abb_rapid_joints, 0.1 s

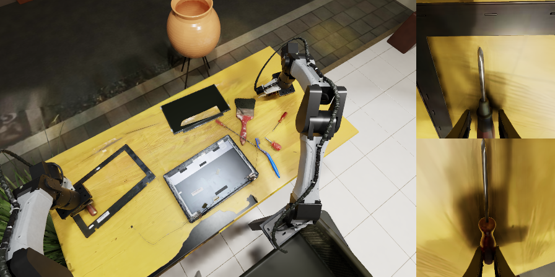R joints -35 142 119 -53 4 -108, 433 -602 16, 15 -19 -97, 94 -28 20, 15. L joints 0 130 99 -59 0 -11, 430 287 15, 0 1 -100, 20 -98 -1, 33. Camera 117 -23 792, 34 -22 -91, -54 -84 0
T_ROB_R: MoveAbsJ [-34.6,142.4,119.3,-53.2,4.1,-107.7], vmax, fine, tool0;
T_ROB_R: g_MoveTo 15.2;
T_ROB_L: MoveAbsJ [-0.1,130.1,99.1,-59.0,-0.3,-11.5], vmax, fine, tool0;
T_ROB_L: g_MoveTo 33.3;

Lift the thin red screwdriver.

T_ROB_R: MoveAbsJ [-34.6,139.4,116.1,-52.9,3.9,-106.5], vmax, fine, tool0;
T_ROB_R: g_MoveTo 0.0;
T_ROB_L: MoveAbsJ [-0.1,130.1,99.1,-59.1,-0.3,-11.5], vmax, fine, tool0;
T_ROB_L: g_MoveTo 33.7;
